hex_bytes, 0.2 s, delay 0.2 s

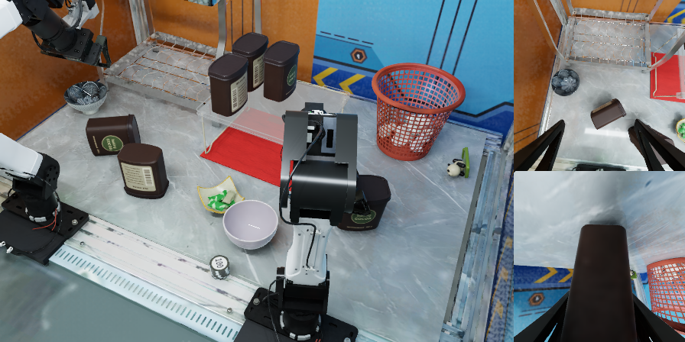R 215 716 688, 67 74 7, -6 -5 100, 69. L -378 554 965, 21 81 54, 93 0 -37, 94. Camera 807, 0 68 73, 100 0 0

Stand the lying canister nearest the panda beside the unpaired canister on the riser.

8287E981B81B8177DEB36800800800800800800000
